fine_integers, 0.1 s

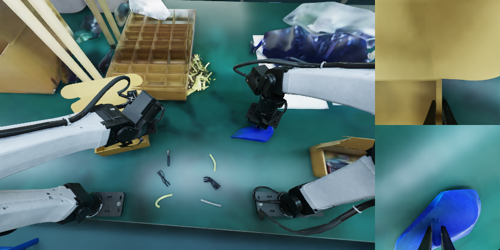R 260 -264 30, -11 -18 -98, -51 -83 21, 9. L 262 167 49, 44 11 -89, 23 -97 -1, 6. Camera 39 -2 570, 39 1 -92, 0 -100 -1
26025,-26426,2953,28245,-7917,-881,934,26244,16671,4912,-29766,-3378,-7194,602

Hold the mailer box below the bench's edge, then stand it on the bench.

26047,-26404,3216,28185,-7878,-1113,0,26214,16618,7028,-29915,-3086,-6799,220
